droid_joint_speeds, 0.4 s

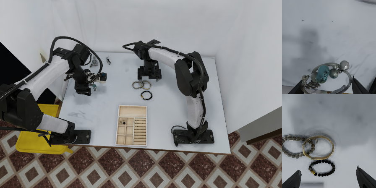R joints 35 117 91 -67 1 35, 303 -92 70, -3 -4 -100, 2 -100 3, 80. L joints -19 81 63 -71 6 64, 220 218 132, 0 -10 -100, -99 -13 1, 68. Camera -196 -45 872, 46 0 -89, 0 -100 0

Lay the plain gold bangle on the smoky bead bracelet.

[0.00, -0.01, -0.03, 0.02, 0.00, 0.00, 0.14, 0.00, -0.01, -0.01, 0.00, 0.00, 0.01, 0.32]
